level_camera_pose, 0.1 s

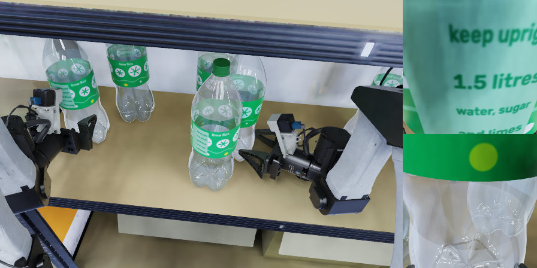R 134 495 457, -83 9 55, 55 -4 84, 70. L -281 458 496, 21 11 97, 98 1 -21, 91. Camera 549, 3 72 70, 100 -3 0
R534624364417509555555496584070 L430615374521511597598501479091

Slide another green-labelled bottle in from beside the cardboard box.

R530624363414509550550497586070 L431617375520513597598499480092
